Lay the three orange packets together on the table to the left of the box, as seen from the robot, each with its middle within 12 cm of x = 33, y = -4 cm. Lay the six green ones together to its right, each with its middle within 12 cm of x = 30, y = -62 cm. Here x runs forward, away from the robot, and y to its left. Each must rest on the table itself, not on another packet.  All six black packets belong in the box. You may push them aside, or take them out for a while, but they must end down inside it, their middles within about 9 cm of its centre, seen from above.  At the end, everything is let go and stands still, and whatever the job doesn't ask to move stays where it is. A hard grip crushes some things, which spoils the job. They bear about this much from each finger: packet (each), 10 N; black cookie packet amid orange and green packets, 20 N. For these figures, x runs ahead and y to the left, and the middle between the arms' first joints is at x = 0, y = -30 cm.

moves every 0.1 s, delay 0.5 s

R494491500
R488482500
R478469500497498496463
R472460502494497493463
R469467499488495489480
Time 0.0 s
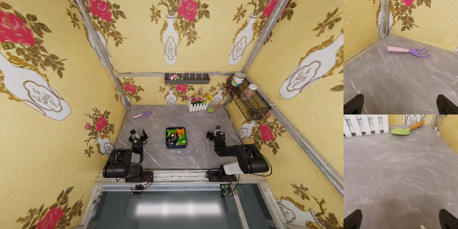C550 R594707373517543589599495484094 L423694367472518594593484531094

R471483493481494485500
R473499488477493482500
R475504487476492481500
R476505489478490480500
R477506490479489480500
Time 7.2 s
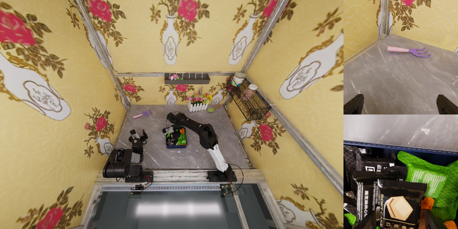C550 R503710364486599491488508599057 L423694367472518594593484531094

hold
R501503499
R501505499
R501505499500500500495
R501504499500500500495
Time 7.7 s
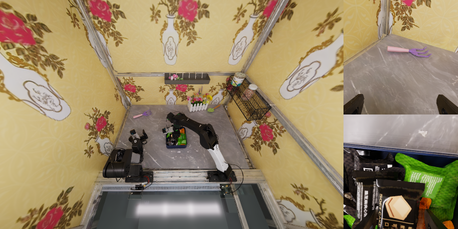C550 R502709365485599492489506599057 L423694367472518594593484531094

R501504499500500500495
R502504500500500499495
R501504500500500499495
R501503500500500499495
R501503500500500499495
R501503500
R501503500
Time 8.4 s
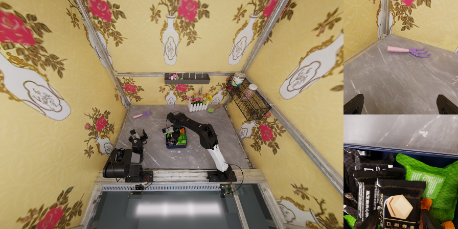C550 R502709365485599491489507599050 L423694367472518594593484531094

R501503500
R501502500
R501502500
R501502500
R501502500
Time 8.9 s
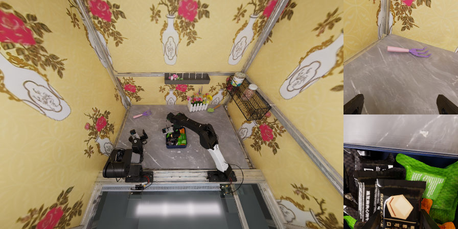C550 R502710365485599491488507599045 L423694367472518594593484531094

R501502500
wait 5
R501497500501500501500
R501493500
R501487500502501502500
R501480500503501503500
R501473500504501505500
R501465501505501506500
R500456501506501507500
R500448501507501508500
R499450501507501508500
R498455502507501508500
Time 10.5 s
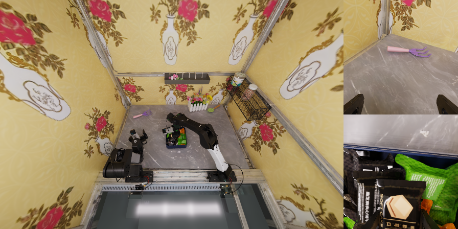C550 R502710365485599492488506599045 L423694367472518594593484531094

R498462502506501507500
R499468501505501506500
R498469501504501506500
R498468502504501506500
R497469502504501506500
